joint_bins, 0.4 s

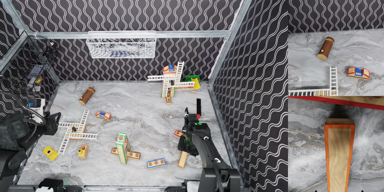R joints -2 74 47 -63 0 20, 193 -314 75, -1 0 -100, -38 -92 1, 44. L joints 1 42 62 -45 1 0, 251 280 338, 90 -9 -43, -9 -100 1, 45. Camera -101 -108 914, 62 1 -79, 1 -100 -1

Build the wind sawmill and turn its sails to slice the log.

127 130 119 141 128 128 122 128 128 128 128 128 128 123
